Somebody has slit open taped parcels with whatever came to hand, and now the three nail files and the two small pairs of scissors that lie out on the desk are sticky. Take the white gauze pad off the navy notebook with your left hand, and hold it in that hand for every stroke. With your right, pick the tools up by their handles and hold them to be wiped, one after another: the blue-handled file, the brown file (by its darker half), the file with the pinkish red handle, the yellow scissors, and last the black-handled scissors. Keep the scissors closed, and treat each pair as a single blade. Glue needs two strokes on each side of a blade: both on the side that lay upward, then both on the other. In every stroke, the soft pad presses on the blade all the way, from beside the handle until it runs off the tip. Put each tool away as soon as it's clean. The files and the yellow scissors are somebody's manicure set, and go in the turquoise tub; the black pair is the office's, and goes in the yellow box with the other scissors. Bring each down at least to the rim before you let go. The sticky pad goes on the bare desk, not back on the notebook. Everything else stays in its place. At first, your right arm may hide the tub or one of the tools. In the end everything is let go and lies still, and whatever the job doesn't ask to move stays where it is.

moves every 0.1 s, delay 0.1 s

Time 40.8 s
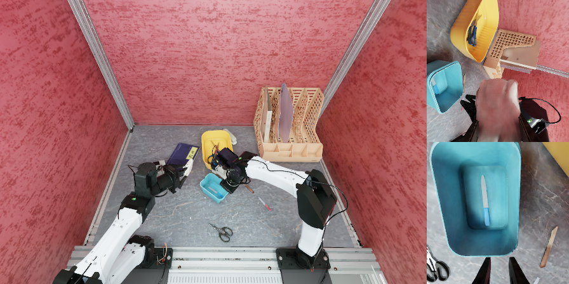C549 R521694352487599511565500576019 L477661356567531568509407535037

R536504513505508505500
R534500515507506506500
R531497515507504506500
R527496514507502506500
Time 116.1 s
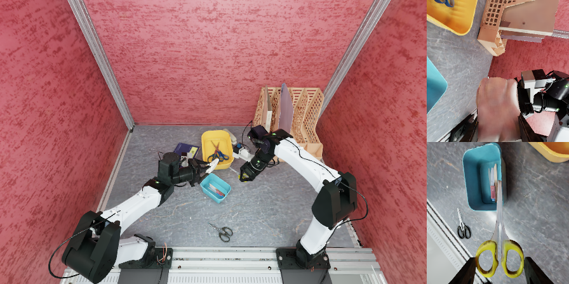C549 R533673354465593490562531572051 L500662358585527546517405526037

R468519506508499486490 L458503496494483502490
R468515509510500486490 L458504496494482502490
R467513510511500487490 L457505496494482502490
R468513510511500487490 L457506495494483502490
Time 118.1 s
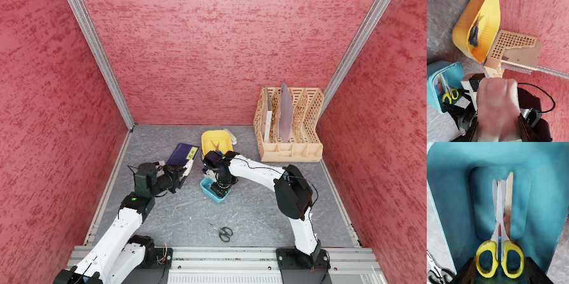C549 R512700351497600500562501579051 L477662356566532568509407536037

R497504505 L501496500
R498503504 L501497500
R498503504 L501497500
R498503504
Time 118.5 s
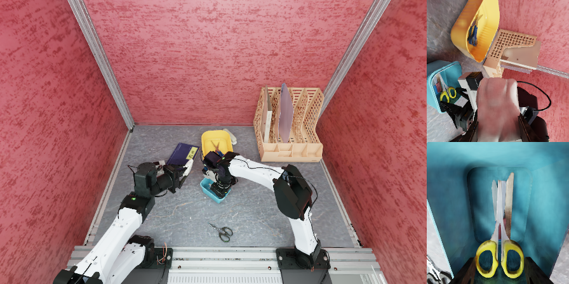C549 R512701352497600501562501578051 L477661356567532568509407535037

R499503503
R499502502
hold
hold
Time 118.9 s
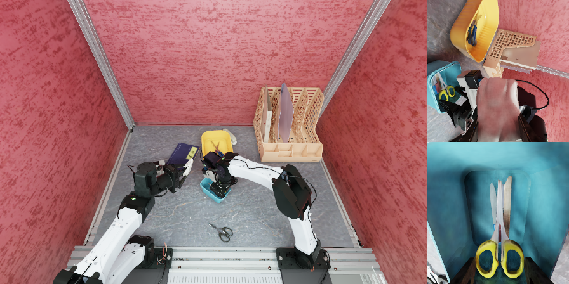C549 R511702352497600502562500578051 L477661356567531568509407535037

hold
R500500500500500500514
R500500500499500500509
R500500500500500500508
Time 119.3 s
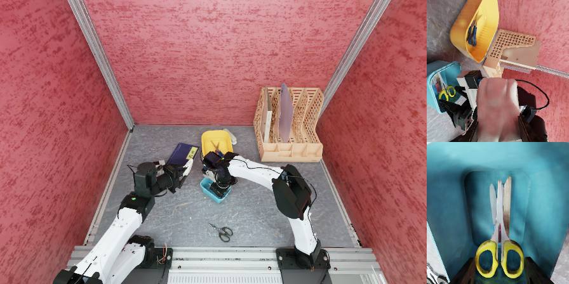C549 R511702352497600502562500578056 L477661356567531568509407535037

hold
hold
hold
hold
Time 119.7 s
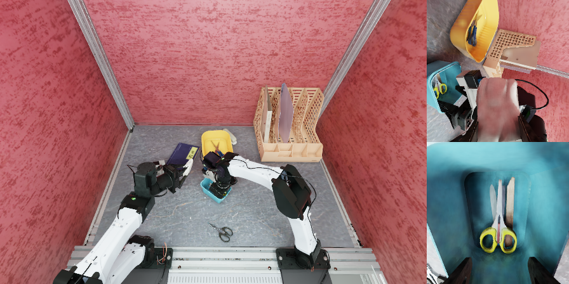C549 R511702352497600502562500578060 L477661356567531568509407535037

R500488500
R500477500
R500464498
R500455496501499501500
R504462482502498503500
R507470469503496505500
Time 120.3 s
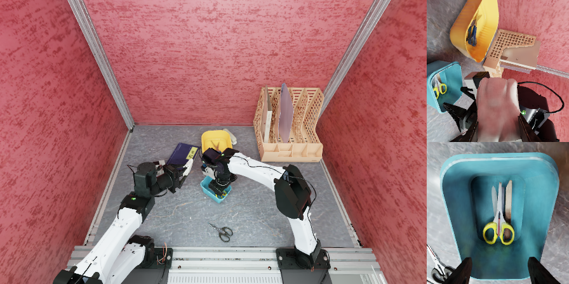C549 R511696352497600502562500578060 L477661356567531568509407535037

R509481460504495507500
R505490460506495509500
R500497465507496511500
R498501468507497511500
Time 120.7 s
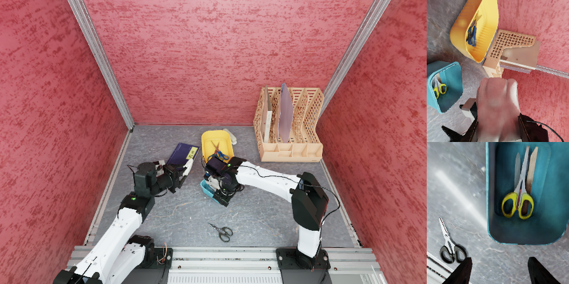C549 R515693338496600503557500582060 L477661356566531568509407535037

R496500470507497512500
R495499470508498512500
R495499470508499512500
R496499470507499511500
